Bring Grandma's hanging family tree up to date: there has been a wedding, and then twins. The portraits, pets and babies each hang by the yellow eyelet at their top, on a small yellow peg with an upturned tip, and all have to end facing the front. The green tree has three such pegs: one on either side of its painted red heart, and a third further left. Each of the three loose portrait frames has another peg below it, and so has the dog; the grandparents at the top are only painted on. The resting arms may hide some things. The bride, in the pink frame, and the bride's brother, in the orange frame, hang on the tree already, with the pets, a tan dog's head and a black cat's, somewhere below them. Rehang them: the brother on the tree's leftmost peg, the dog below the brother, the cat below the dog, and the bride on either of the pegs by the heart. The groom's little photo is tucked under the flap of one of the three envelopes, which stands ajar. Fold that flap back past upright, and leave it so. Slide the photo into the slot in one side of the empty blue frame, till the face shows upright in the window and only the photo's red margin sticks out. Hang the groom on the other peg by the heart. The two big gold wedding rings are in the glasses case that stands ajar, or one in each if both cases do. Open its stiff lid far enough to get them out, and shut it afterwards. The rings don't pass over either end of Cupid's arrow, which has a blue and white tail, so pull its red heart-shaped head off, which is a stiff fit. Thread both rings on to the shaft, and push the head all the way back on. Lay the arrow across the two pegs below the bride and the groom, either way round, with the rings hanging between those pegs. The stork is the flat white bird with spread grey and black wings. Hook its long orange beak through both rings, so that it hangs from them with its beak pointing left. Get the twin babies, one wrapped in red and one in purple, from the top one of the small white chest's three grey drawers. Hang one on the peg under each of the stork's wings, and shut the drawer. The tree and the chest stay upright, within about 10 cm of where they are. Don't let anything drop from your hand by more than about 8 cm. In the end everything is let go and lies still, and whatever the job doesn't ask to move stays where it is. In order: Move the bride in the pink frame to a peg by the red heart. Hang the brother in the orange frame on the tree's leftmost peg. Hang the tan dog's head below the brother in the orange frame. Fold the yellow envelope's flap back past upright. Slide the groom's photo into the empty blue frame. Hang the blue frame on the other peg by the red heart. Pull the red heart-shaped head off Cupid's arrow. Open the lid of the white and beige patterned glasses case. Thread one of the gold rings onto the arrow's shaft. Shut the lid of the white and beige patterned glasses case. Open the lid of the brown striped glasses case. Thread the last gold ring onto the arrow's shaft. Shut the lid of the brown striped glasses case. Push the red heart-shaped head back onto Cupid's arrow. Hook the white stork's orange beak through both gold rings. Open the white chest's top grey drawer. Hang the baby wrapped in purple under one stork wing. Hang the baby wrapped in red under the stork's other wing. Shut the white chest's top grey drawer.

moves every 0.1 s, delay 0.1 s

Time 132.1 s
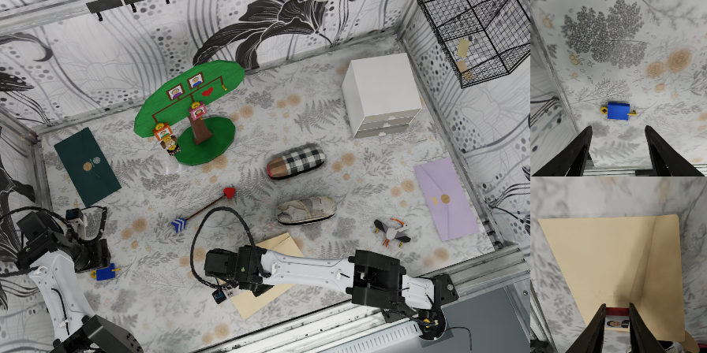C574 R499772263505600501447502585031 L396761271500600503597499522067

R497482499500500504490 L503512492495500498500
R497482500500500504490 L503514492496500498500
R497483499500500504490 L504517491495500498500
R497483499500500504490 L505516491495500497500
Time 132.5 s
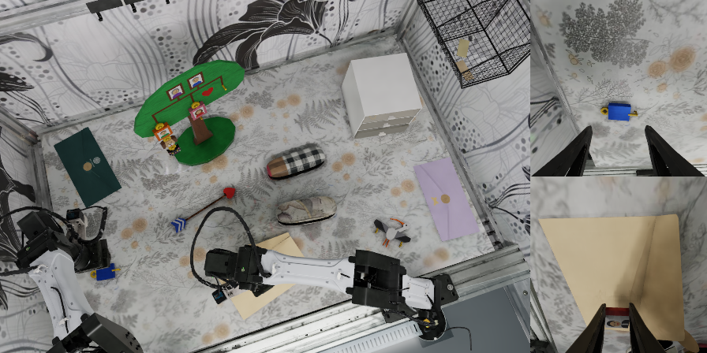C574 R499771263505600501447502585031 L396762271500600502598500522067

R497483500500500504490 L505514490495500497500
R497483500500500504490 L506512490495500497500
R497484499500500504490 L506510490496500497500
R497484499500500503490 L507510490495500497500
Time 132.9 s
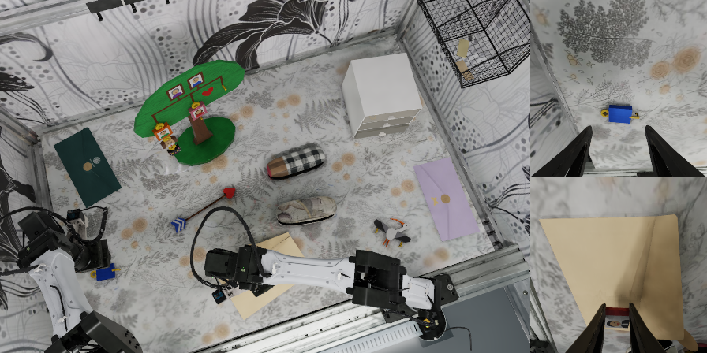C574 R499771263505600501447502585031 L395764271500600502598500522067

R497484500500500503490 L507509490495500497500
R497484500500500503490 L507509490495500497500
R497485499500500503490 L507509490495500497500
R498486499500500503490 L507509490495500497500
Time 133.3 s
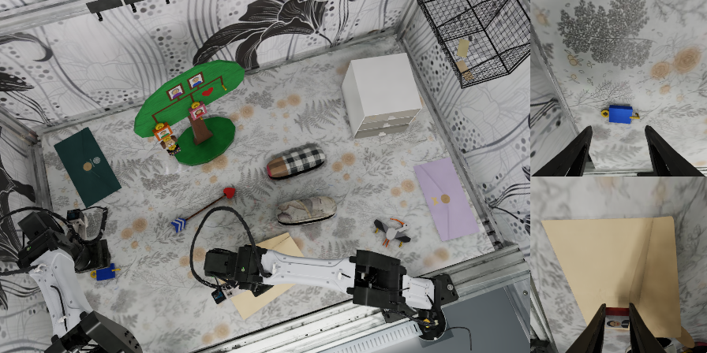C574 R498771263505600501447502585031 L395764271500600502598500522067

R498486500500500503490 L507509490495500497500
R498486499500500503490 L506509491496500498500
R498486499500500503490 L505506494497500498500
R498486499500500503490 L503503496
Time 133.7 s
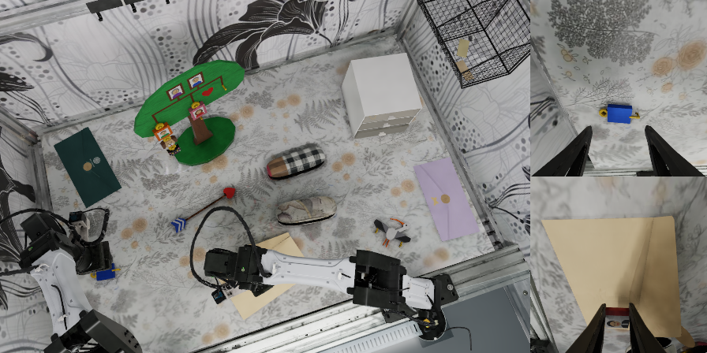C574 R499771263505600501447502585031 L396765269501600500598499522067

R498486500500500503490 L501500499
R498486499500500503490 L501500499
R498487499500500503490
R497488500500500503490
